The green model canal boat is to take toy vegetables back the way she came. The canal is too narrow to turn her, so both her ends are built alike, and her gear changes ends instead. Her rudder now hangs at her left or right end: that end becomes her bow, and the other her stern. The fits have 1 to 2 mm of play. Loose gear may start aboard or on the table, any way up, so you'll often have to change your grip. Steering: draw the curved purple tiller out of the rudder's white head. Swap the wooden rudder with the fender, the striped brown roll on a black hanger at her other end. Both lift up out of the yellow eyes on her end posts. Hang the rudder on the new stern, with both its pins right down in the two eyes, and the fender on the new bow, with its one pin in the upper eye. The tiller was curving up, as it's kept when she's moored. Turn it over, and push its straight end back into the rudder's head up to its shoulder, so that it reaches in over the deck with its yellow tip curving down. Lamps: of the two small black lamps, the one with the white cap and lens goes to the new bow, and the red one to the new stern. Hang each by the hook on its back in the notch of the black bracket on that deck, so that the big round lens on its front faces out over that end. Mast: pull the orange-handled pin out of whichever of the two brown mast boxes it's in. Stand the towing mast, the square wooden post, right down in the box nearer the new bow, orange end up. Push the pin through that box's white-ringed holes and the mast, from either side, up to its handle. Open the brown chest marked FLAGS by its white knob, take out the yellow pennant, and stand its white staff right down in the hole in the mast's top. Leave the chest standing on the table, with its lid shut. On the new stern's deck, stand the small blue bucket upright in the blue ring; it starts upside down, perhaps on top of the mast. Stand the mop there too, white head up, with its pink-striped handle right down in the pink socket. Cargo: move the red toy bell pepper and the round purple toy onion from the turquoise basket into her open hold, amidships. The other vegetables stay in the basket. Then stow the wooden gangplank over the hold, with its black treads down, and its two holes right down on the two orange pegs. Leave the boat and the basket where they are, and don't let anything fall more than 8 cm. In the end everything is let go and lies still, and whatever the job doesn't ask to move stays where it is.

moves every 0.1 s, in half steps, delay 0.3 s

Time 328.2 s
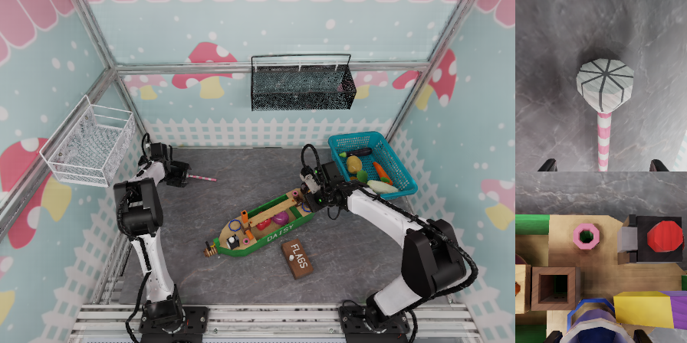C551 R548695373477587545587497550042 L425712416528581552516443581054

hold
R498504496
R496506495
R495506497
R497504498
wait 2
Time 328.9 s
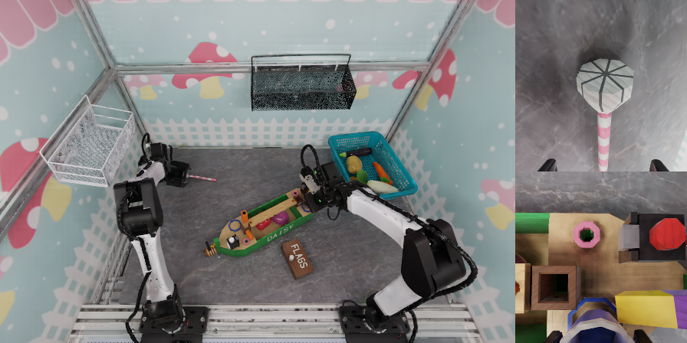C551 R548695372478587544587497550042 L425712416528581552516443581054

hold
R498498503
R497496505
R497496505
R497494505
R497492505
R498492506
R498492506
